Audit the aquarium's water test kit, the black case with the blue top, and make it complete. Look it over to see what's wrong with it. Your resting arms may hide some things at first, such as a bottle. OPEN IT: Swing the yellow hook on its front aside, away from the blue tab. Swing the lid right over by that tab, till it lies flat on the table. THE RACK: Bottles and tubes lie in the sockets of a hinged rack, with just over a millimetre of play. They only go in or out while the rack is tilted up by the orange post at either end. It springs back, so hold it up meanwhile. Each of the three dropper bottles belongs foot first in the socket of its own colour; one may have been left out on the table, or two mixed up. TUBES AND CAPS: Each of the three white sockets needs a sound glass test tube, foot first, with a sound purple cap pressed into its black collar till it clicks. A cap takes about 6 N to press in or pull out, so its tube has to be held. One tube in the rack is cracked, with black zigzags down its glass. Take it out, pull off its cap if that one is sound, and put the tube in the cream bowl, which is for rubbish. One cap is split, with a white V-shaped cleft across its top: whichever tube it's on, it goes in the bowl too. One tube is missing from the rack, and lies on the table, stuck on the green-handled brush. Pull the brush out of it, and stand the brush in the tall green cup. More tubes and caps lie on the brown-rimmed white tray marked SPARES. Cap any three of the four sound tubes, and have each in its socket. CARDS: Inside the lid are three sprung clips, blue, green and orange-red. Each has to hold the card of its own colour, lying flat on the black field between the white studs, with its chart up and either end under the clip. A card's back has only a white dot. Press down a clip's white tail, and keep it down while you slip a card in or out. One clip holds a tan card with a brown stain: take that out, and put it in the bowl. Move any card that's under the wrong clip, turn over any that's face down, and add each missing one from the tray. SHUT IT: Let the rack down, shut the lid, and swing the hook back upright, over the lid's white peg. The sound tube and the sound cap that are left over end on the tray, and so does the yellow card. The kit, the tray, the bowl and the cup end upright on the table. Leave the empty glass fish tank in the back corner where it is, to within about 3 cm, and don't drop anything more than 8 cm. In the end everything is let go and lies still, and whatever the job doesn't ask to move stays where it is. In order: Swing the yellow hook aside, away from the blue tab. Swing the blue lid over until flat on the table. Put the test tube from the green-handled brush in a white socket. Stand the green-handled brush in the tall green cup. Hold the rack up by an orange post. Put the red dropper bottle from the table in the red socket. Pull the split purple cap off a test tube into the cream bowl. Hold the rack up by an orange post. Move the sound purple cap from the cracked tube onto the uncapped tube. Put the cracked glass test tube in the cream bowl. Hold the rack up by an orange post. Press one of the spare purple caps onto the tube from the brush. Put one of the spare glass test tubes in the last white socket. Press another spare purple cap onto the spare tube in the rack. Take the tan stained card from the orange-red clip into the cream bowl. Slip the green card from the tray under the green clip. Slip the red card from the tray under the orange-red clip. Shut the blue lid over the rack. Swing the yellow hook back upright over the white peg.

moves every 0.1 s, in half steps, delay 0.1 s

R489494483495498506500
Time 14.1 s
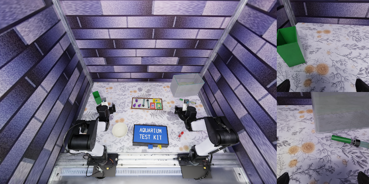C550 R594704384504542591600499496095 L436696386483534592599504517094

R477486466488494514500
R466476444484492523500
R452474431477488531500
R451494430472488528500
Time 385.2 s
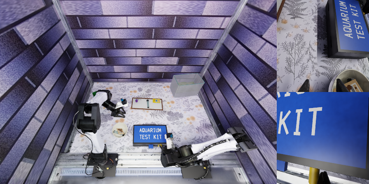C550 R542708301466582547594534508000 L477691355574564479498471404039

R540450483504504497512
R547440492506508492512
R548434520511510488538
R544432536513508484529
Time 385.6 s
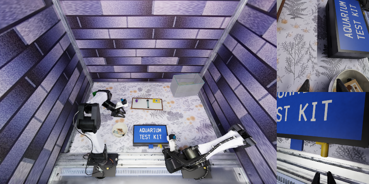C550 R543698295461581543591540509025 L477691355574564479498471404039

R543458540514508482515
R539484533514506482500
R537506524515502480500
R535510520514500482500
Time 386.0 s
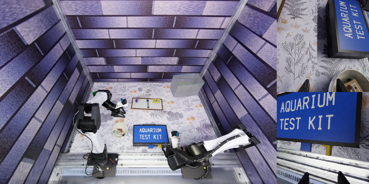C550 R544692298462581544591540506040 L477691355574564479498471404039

R528508519513502484500
R527508518512502486500
R523506516511502488500
R518506514507500490500
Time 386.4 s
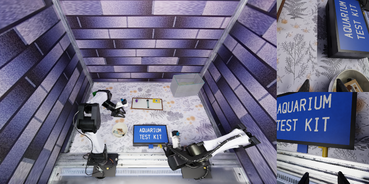C550 R546692299465581546593536507040 L477691355574564479498471404039

R512506508505500494500
R506506505
R504504502
hold
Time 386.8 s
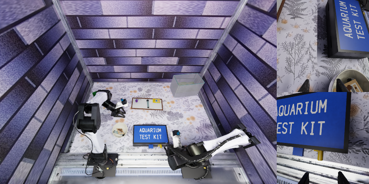C550 R548692300467581548594533508040 L477691355574564479498471404039

hold
hold
hold
hold
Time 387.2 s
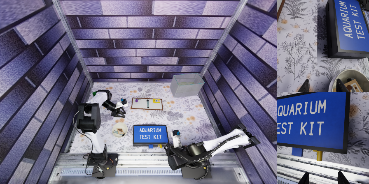C550 R548692300467581549594533508040 L477691355574564479498471404039

hold
hold
hold
hold
